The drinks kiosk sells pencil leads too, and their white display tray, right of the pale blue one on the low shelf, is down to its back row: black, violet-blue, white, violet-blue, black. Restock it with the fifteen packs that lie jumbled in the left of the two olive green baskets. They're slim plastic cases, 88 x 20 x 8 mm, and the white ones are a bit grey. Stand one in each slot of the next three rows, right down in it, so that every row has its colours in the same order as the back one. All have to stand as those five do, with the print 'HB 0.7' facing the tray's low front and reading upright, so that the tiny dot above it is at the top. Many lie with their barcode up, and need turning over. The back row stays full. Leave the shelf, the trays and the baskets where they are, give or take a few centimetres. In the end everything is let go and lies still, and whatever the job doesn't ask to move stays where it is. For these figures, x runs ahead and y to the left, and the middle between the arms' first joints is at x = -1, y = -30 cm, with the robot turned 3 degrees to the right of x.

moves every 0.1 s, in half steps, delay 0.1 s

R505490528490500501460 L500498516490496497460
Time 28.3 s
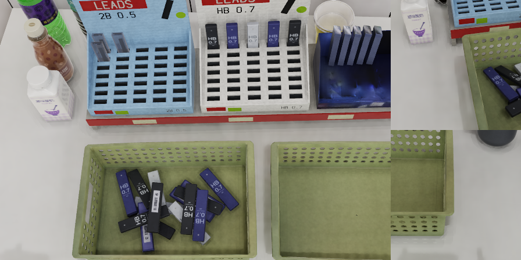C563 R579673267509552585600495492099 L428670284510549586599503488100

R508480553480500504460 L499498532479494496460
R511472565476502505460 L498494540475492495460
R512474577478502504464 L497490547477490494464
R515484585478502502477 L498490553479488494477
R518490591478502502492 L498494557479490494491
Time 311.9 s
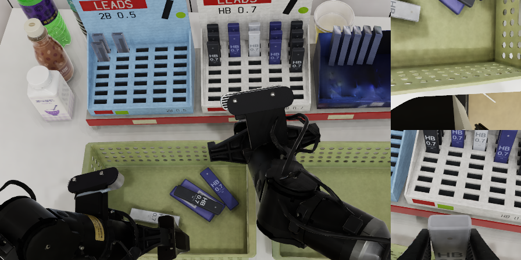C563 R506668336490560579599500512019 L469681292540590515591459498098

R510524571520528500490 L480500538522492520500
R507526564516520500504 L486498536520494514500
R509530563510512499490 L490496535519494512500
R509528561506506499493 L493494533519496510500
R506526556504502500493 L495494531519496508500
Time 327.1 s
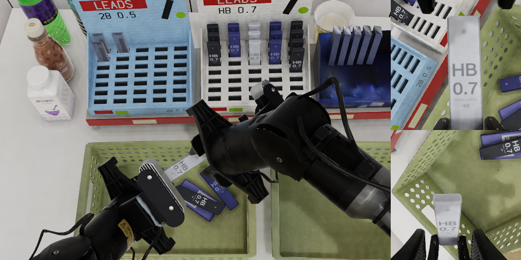C563 R488666318453585526553550431025 L473677316532562571551552432019

hold
R488514505500500504510 L500498500500500500490
R481524508503498506510
R477530510503498508505 L500500500500500500504
R477528512503498506500
R479528512
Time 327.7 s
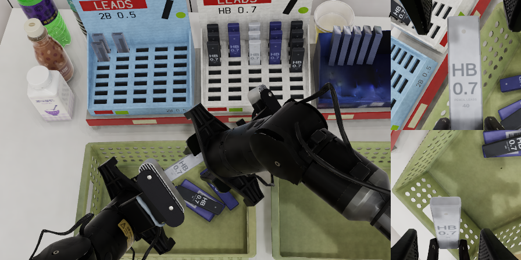C563 R486668318451583526551552431034 L473677316532562571551552432019

R483528512
R487526509
R487524509
R487524509
R489522507
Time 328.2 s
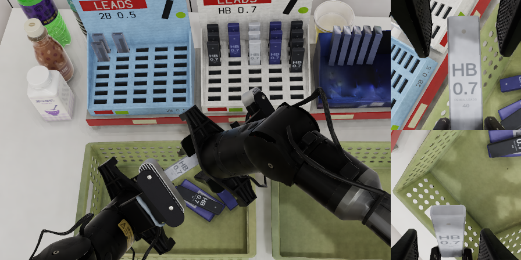C563 R484671319450582526550553431034 L473677316532562571551552432019

R489522507
R489522507
R491518507
R495516507
R497514506
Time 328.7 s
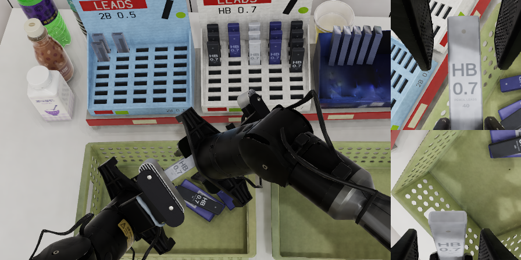C563 R482673320450582526550553432034 L473677316532562571551552432019

R497514506
R497514506
R496510504
R498506504
hold
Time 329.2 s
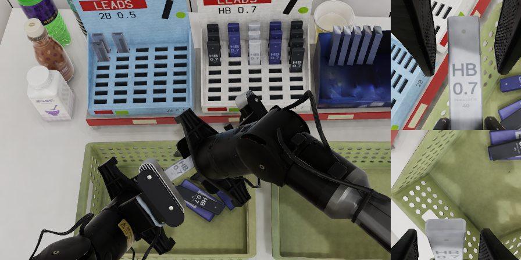C563 R482674320450583526551552432034 L473677316532562571551552432019

hold
hold
hold
R500498502502500502477
R500498502502500502477
R500498500500500500489
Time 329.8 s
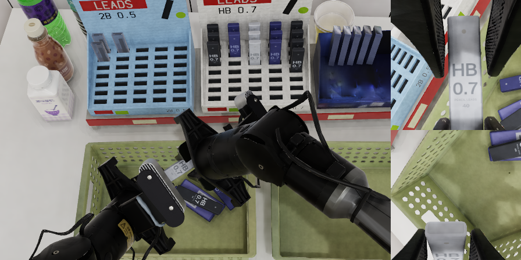C563 R481675320450582526551553432021 L473677316532562571551552431019

R502500498500500500493
R502500498500500500493
R502500498500500500493
L500498502500500500490
hold
L500498502500500498504
hold
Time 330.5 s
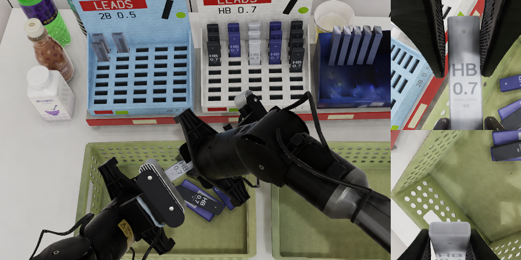C563 R481675321449582527551553432019 L473677316532562571550552431019

hold
L502498500500500498514
L502498500500500498511
L500500500500500500506
hold
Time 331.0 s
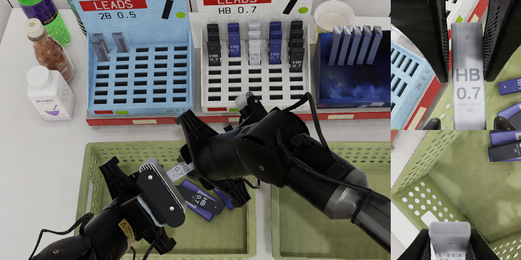C563 R482675320450582526551553432019 L473677316533562571550552431030

L496504500
L498504500
L493492489
L490482477
R509498511509494489490 L479478470494492499500
R518498522520488478490 L472478467489486495500
R527498529527484469490 L469490475483478492500
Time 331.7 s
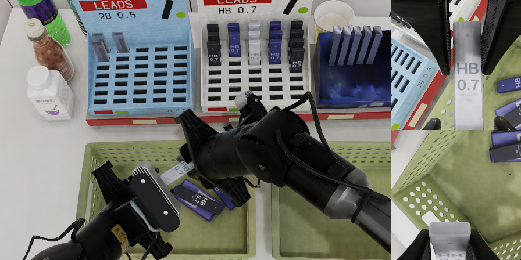C563 R482674321451582528553554434019 L472673313533562571553550432030

R530504533528482465490 L472500483479474488500
R532506535526482463490 L477508488476472486500
R532506537526484461490 L479510490476472484500
R536504538528486459490 L481510492476470484500
R538506540528488459490 L481510494476470484500
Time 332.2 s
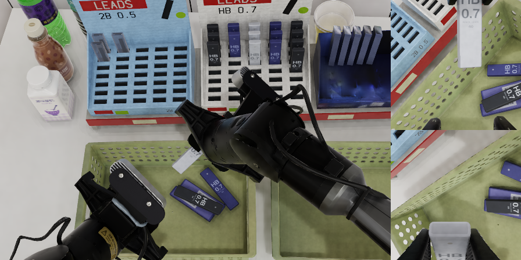C563 R488672328465585539571552452019 L468673310528569567568535436030

R541508544528490459490 L481512494476470484500
R541510546528492459490 L483514494476470484500
R543512548530492459490 L485514494476470486500
R543512548530492459490 L487514493476470486500
R543516546530492459490 L489516493476470486500
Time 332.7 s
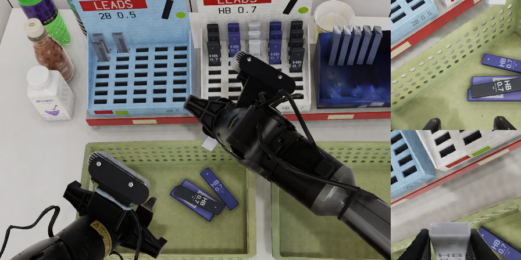C563 R497671337483582555585540466019 L465673309525574562584515448030

R539520546530490459490 L489516491476470486500
R531524545530488461490 L491516491476470486500
R527524543528486461490 L491516491474470487500
R522526538528482463490 L493514491474470487500
R518526534526480463490 L493514491474470487500
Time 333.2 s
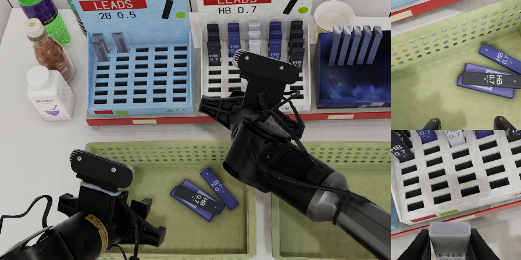C563 R505674345500572570596521479019 L464674307523580555594497465030

R512526537526478465490 L495514490477470488500
R508524539523478467490 L495514490477472488500
R503520532518484476490 L497512492483480494500
R501520528508490485490 L497510492485486496500
R503518528503496494490 L497510494488490497500
